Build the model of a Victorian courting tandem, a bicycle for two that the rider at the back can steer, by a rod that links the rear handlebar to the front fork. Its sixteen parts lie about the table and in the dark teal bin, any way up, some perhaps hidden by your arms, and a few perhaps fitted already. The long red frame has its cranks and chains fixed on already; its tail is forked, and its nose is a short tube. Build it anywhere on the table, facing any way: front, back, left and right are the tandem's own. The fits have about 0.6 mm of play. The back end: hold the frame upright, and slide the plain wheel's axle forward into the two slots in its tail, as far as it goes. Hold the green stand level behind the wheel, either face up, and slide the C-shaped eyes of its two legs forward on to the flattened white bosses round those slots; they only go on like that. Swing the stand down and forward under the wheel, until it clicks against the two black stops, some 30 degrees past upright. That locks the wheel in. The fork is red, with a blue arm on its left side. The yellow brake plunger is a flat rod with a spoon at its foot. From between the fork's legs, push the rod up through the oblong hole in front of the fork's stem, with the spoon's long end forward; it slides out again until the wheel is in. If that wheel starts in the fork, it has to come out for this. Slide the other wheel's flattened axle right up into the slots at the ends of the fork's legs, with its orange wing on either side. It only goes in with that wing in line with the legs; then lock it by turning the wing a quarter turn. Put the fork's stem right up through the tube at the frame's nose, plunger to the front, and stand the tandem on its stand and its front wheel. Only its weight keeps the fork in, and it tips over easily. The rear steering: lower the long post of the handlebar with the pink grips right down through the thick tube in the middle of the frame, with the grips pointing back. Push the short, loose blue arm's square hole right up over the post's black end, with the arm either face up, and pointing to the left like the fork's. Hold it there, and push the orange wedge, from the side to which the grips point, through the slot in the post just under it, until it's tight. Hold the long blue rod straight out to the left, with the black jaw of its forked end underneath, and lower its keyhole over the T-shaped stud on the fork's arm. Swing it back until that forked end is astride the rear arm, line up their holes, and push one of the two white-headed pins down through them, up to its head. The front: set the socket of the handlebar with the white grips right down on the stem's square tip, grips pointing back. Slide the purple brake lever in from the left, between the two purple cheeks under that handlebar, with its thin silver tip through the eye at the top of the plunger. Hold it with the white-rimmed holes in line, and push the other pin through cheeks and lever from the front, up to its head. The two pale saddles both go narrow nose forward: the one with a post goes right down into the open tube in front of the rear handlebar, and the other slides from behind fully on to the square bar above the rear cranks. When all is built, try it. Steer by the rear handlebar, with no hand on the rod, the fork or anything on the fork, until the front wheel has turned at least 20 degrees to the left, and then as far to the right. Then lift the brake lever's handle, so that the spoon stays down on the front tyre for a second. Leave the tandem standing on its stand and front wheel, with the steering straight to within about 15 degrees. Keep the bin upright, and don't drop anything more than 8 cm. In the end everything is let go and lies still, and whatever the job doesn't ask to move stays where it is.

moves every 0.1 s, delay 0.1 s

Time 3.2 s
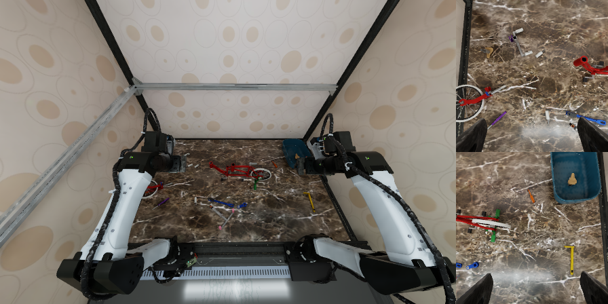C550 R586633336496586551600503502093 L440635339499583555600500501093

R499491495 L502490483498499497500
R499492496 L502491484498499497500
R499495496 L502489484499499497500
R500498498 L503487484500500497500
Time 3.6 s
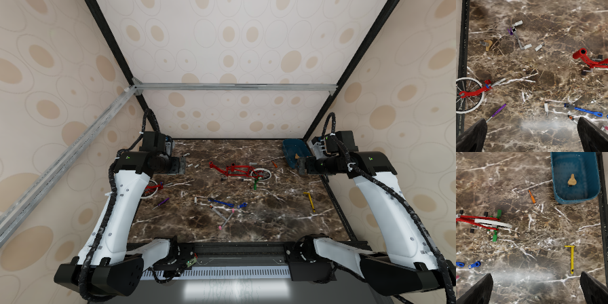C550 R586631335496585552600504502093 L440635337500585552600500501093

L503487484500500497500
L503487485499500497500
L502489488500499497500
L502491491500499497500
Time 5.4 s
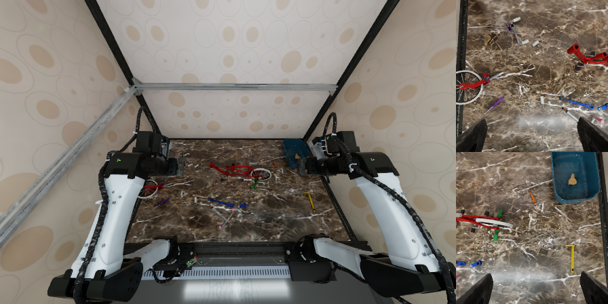C550 R585631335495585552600505502093 L441631332502586551600497502093

L488519512491506511500
L484522513489508515460
L480523513488509517460
L477525513486511519464
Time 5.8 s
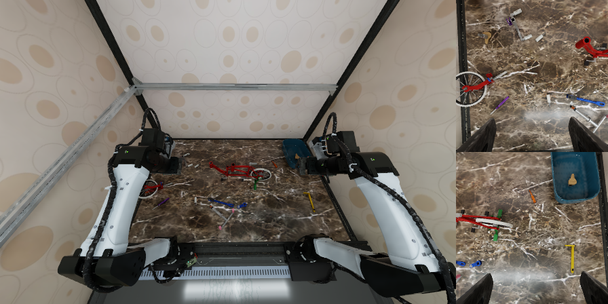C550 R585631335495585552600505502093 L439636336499590544600503497064

L475528513484513520485
L473529511483514520492
L473530510481515520500
L473529507481516519500
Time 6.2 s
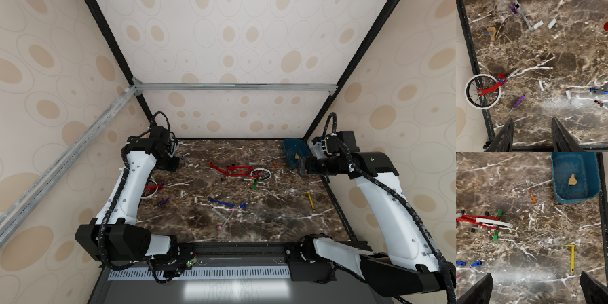C550 R585631335495585552600505502093 L433644340489594531597517485039

L473529506480517519500
L473529504479517518500
L473529503478517517500
L473529502477518516500
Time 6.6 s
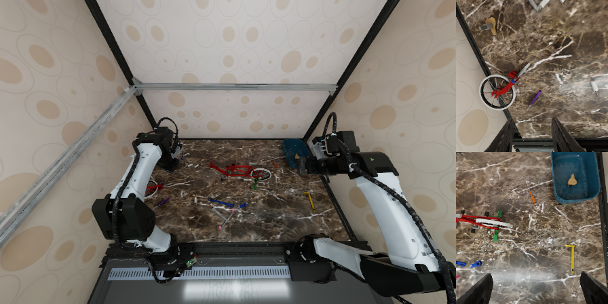C550 R585631335495585552600505502093 L426653344479596516591526467039

L473529499476518515500
L474528497476518514500
L474528496475518514500
L474527495474518513500
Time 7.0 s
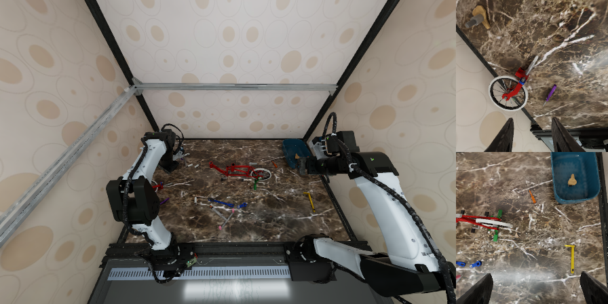C550 R585631335495585552600505502093 L419663346468595500580527446039

L474527494474519512500
L475527492473519511500
L476526491473518510500
L478523491474517509500
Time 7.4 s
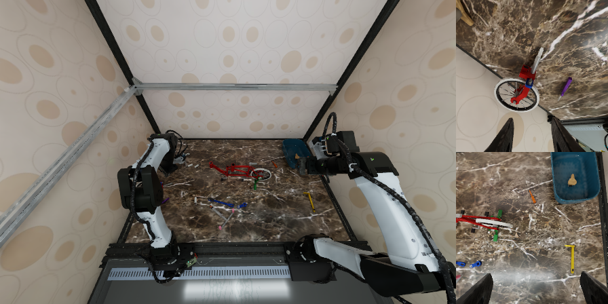C550 R585631335495585552600505502093 L413671347461591489570521432039

L479522490474517508500
L480519487476515506500
L482516487478513506500
L485512487481511505500
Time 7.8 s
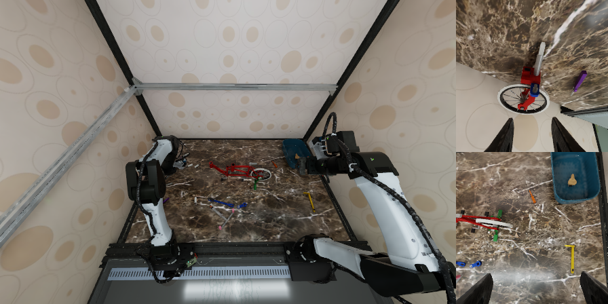C550 R585631335495585552600505502093 L409678348455587479559511420039

L487510487485508504500
L489509486487506503500
L490509486489504503500
L490512486490504503500
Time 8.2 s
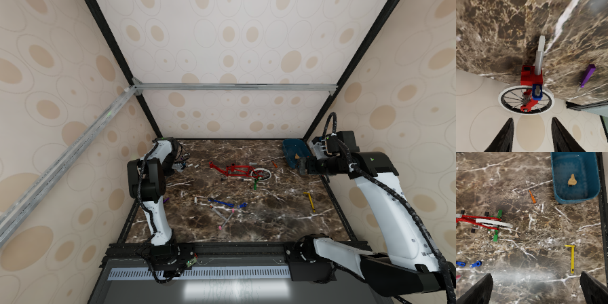C550 R585631335495585552600505502093 L406680347453585476555507417039

L491514485490504503500
L491516484490504503500
L493512485490503503500
L495509487491503503500
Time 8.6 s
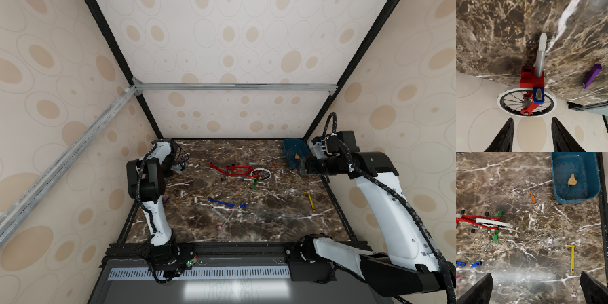C550 R585631335495585552600505502093 L404683346452584475554506416039

L496507488491503503500
L496507487491503503500
L496507487491503503500
L497507486490502503500
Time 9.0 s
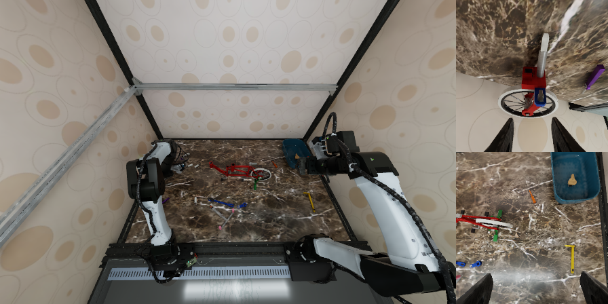C550 R585631335495585552600505502093 L404683346452584475553506416039

L497506488491502502500
L498504490493501501500
L500500492495501501500
L500498495
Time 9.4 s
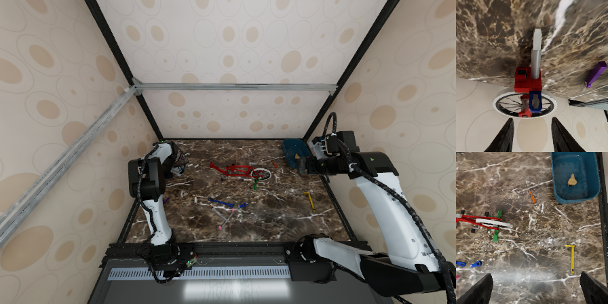C550 R585631335495585552600505502093 L403685344449581471552501415039

L501499497
hold
hold
hold
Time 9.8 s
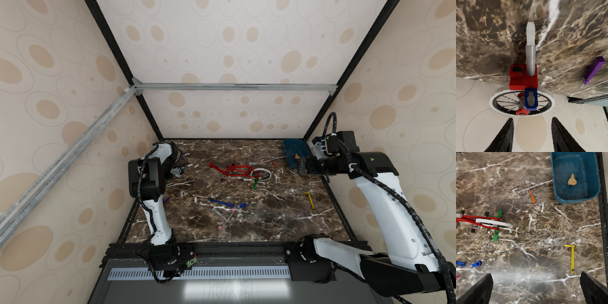C550 R585631335495585552600505502093 L402684343449580469552500414039

hold
L497505499
L494511497
L492515498
L490515501503501499500
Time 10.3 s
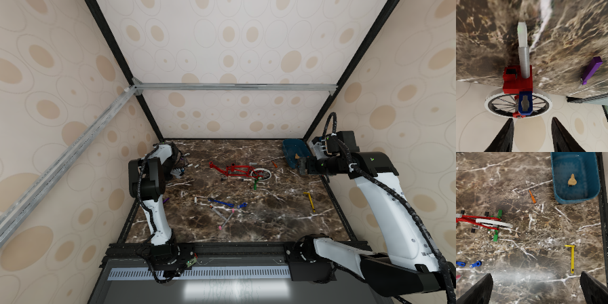C550 R585631335495585552600505502093 L402686341449580467552498414039

L491511504504501500500
L492510505504501500500
L493507507505501501500
L493506506504500501500
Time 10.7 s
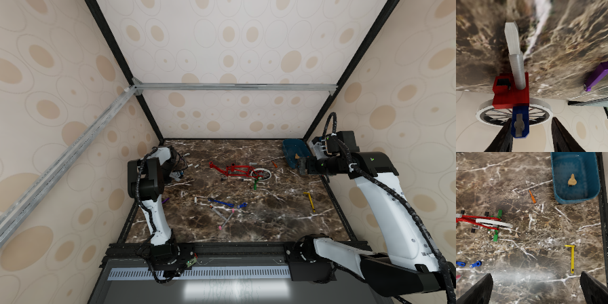C550 R585631335495585552600505502093 L401690339450580467551497414039

L492506505504500501500
L492506505504500501500
L492507504504500500500
L494505505504500500500
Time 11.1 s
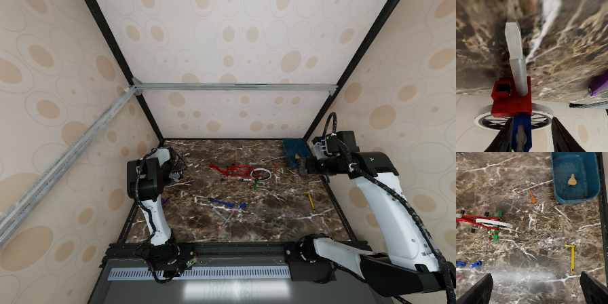C550 R585631335495585552600505502093 L399692339450580467551497414039

L495502506504500501500
L497501507504500501500
L497500506503500501500
L497500506503500500500
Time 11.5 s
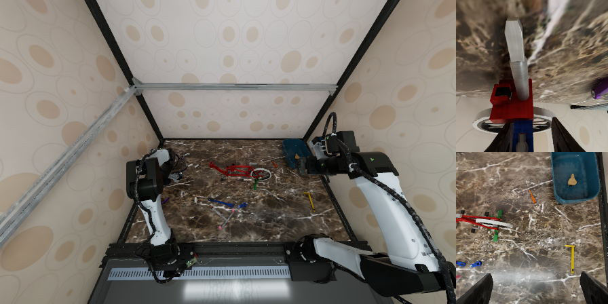C550 R585631335495585552600505502093 L398693339450580468551498414039

L497500506
L498500505
L498500504
L499500503
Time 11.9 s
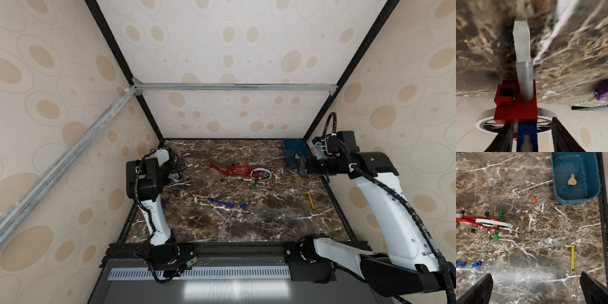C550 R585631335495585552600505502093 L398693340450581469551499414039

L500499502
hold
hold
hold
L500499501500500500461
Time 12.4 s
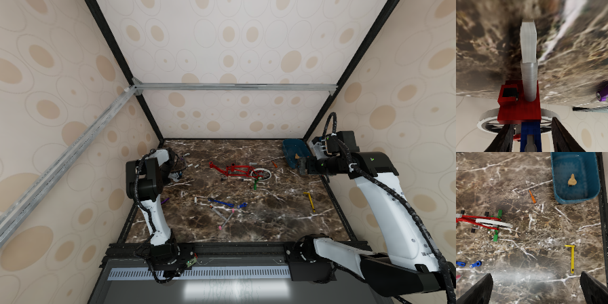C550 R586631335495585552600505502093 L398693340450581470551500414039

L500499501500500500461
L500499501500500500483
L500499500500500500488
L500499500500500500488
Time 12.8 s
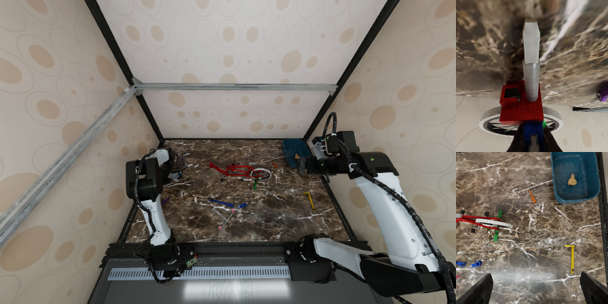C550 R586631335495585552600505502093 L398693340449581470551500414013

L500499501500500500488
L500494501
L500489500
L500484499
L500479496
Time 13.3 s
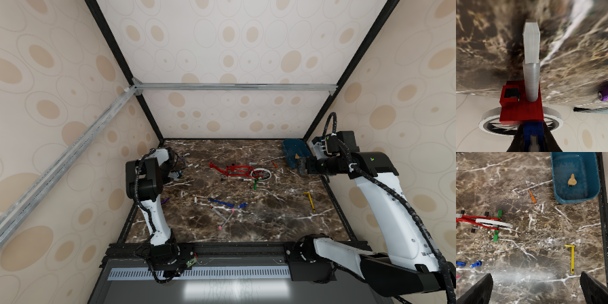C550 R586631335495585552600505502093 L398692341450582471551501414013

L500475496
L500472495
L500476495
L500481494
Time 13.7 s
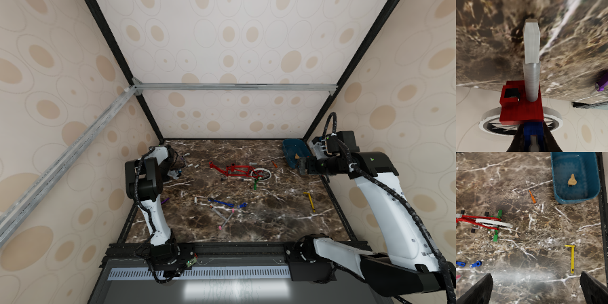C550 R586631335495585552600505502093 L398688342450581470551499414013

L500484494
L500484496
L500485496
L500485497
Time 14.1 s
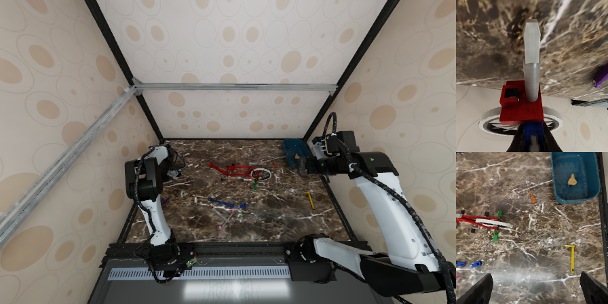C550 R586631335495585552600505502093 L398688341450581469551498414013

L500486497
L500491498
L499497499
hold
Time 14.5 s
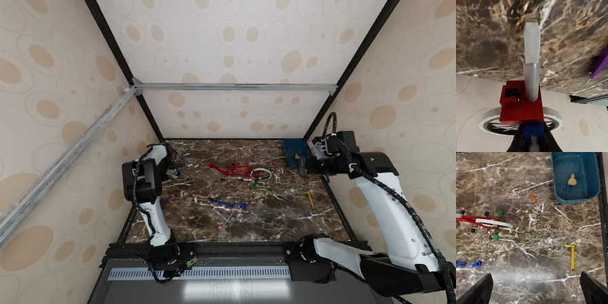C550 R586631335495585552600505502093 L398684340450581470551500414013

hold
hold
hold
hold
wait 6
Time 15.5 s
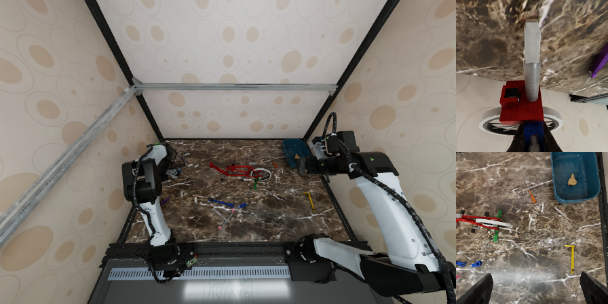C550 R586631335495585552600505502093 L398684340450581470551500414013

hold
R494500508501500503500 L501498503
R489499515503500506500 L501494505501500500490
R480498527505500510500 L502490506502500500490
R473496535507500514500 L502490504
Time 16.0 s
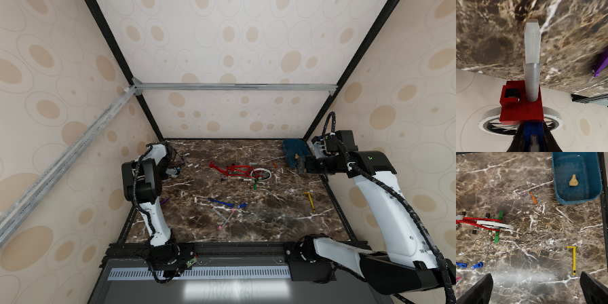C550 R584631338493585553600508501093 L397682342449582472551503414013

R467494539508500517460 L503490501
R464492541509500519460 L504490501499500500490
R467489537509500518460 L504493500
R465488536509499519467 L505494499499500500490
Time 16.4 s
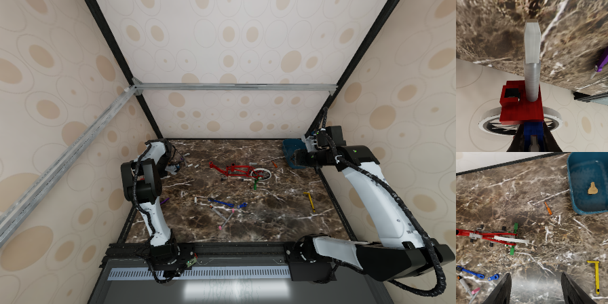C550 R577632347483581556598520501049 L397679344449582473551504414013

R462487536509498520477 L504493500
R462486534508498520493 L504493500
R459486534508497520500 L504491501500499500490
R458485534508497521500 L505491501
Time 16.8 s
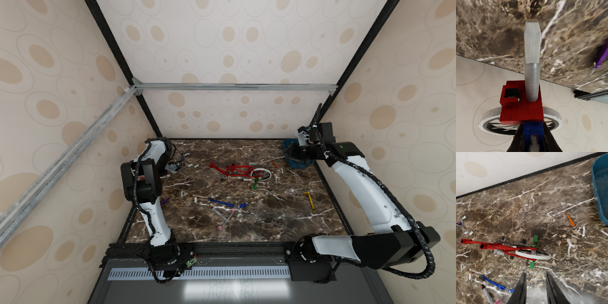C550 R566632358468574560593538503021 L398676345449582474550504414013

R460484531508496520500 L505492501500499500490
R458483530507495521500 L505493501
R456483529507495522500 L505493501501499500490
R458482525506494520500 L505494501
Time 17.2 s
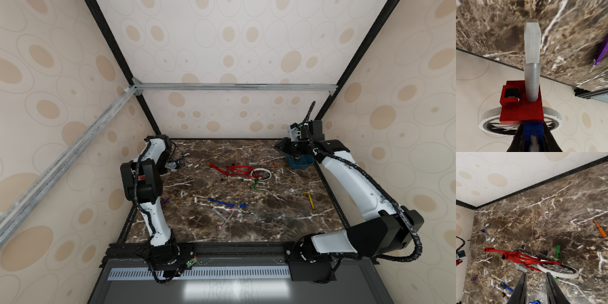C550 R556632367455565561584553506021 L398673346448582475550506414013

R455481524506493521500 L505494503501499499490
R454480523506493522500 L505493504502500499490
R458480520506493520500 L505494504
R456480518505491521500 L506496504502500499490
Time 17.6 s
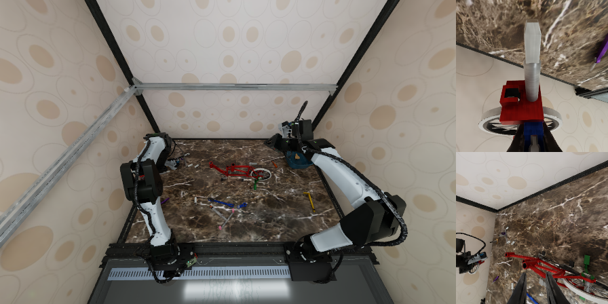C550 R546632372443557559575566509021 L398671347448582477550508414013

R454480517505490522500 L507495506503501499490
R460480513504491519500 L507497506503500499490
R455481510504489520500 L507498507504501499490
R453479508503488521500 L506498509505501499490
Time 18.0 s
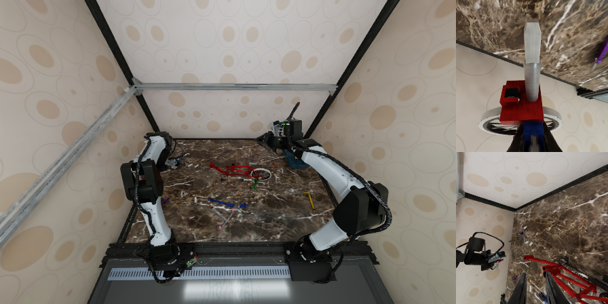C550 R534633377429545554560579513021 L399670349447582479549509413013

R461479507504489518500 L505499508504501499490
R458482504503487519500 L505499511506501499490
R455482501502486520500 L506499513507502499490
R463481500503488516500 L506499513506502499490
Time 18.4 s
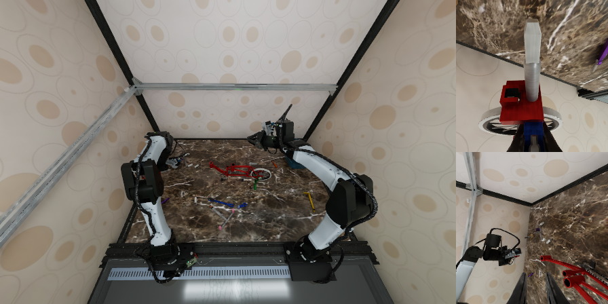C550 R524633379419535548547587515021 L399670350447583480549510413013

R459484495502486517500 L506500514507502499490
R459484493501484518500 L506500514507502499490
R454486488501481520500 L506501516508503499490
R451492484499478519500 L506502516508503498490
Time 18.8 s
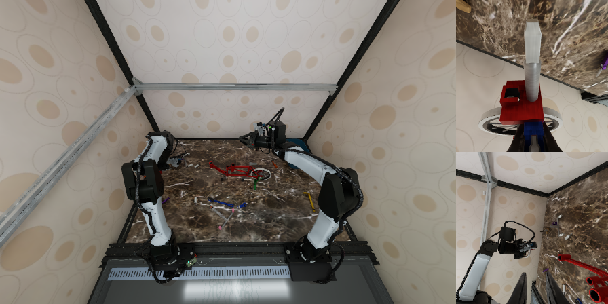C550 R511633379409522535529594517021 L400670353446583484547514413013

R454494479498477518500 L506503516508504498490
R458494476499477517500 L506504515508504498490
R464492474500478515500 L507505514507504498490
R469492473500479513500 L508504514508504498490
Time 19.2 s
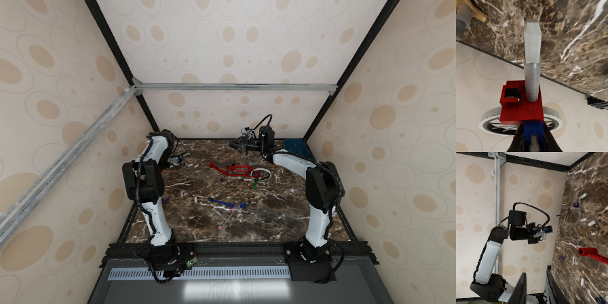C550 R498638374402510515512598513021 L400671356446583489545518412013

R474493474501481511500 L508503515508504498490
R477495475501482509500 L508503515508504498490
R481497478501484507500 L508502516509504498490
R484498479501486506500 L509503516510504498490
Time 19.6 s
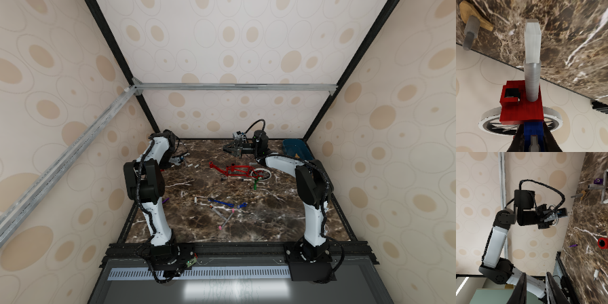C550 R492640368400503500503599510021 L401673358445583493542520412013

R489495485502490505500 L509504518511505498490
R493493490503494504500 L510503521512505498490
R496493494503496503500 L510501525514506498490
R496494496503498502500 L511500528516507498490
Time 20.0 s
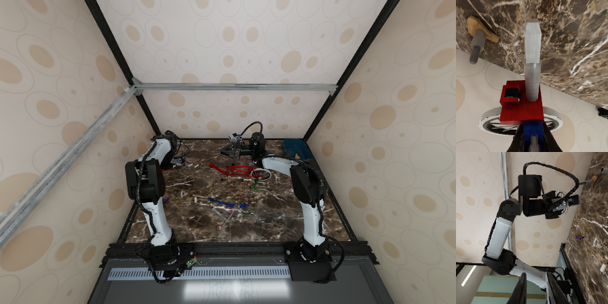C550 R489640364400499491498600509021 L402676361444583498538524411013

R496496497503498501500 L511500529517507498490
R496497498503498501500 L512499529517507497490
R496497498 L511496530517507497490
R497499498 L510493525515506497490
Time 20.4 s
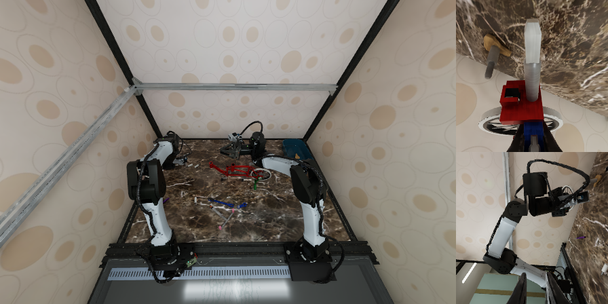C550 R489639364401498490497599511021 L403679365444583506534529411013

R498501499 L510491523514505498490
L510491522514505498490
L510491522514505498490
L510491522514505498490
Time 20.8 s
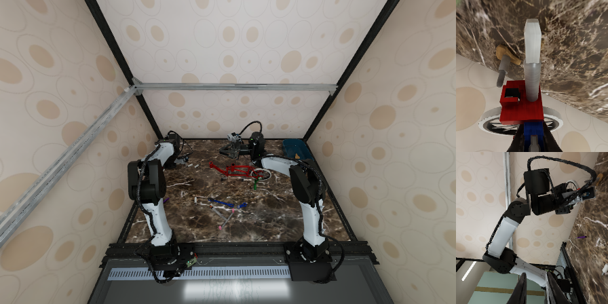C550 R488639363401498489497599511021 L405681369444582513530534411013

L510490522514505498490
L509489521514505497490
L508488519513504497490
L507487517512503497490
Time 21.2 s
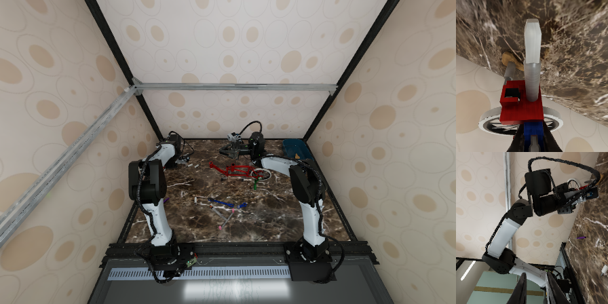C550 R488639363401498489496599512021 L405682371444581517528537411013

L507487516511503497490
L507487514511503497490
L507487513511502497490
L507487513510502497490
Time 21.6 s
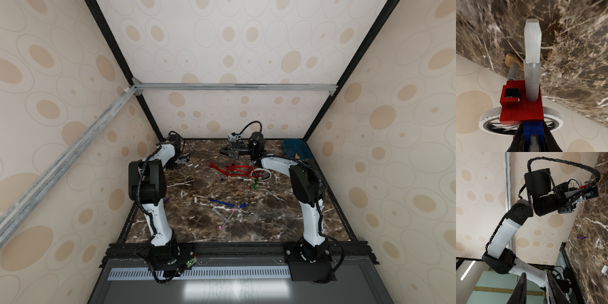C550 R488639363401498489496599512021 L405682371445581518527538412013

L506488513509502497490
L505492512507501498490
L503497508505501499490
L501500504
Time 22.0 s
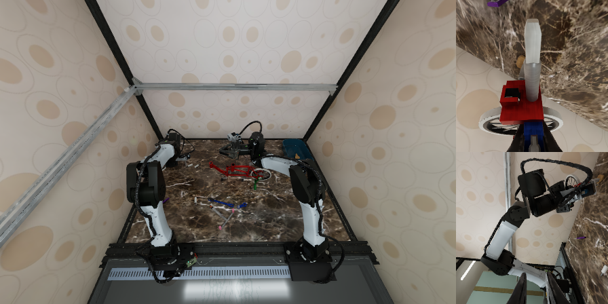C550 R488639363401498489496599512021 L407679374447581525527544414013

hold
hold
hold
hold
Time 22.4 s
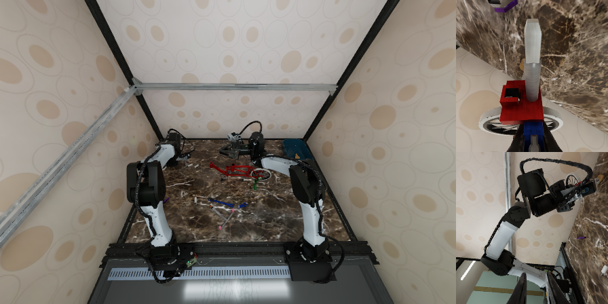C550 R488639363401498489496599512021 L407679375447581527527545415013

hold
L502501505503502501490
L504502511506504501490
L508502518510506502490
L510500524513508502490
L512497528516509503490
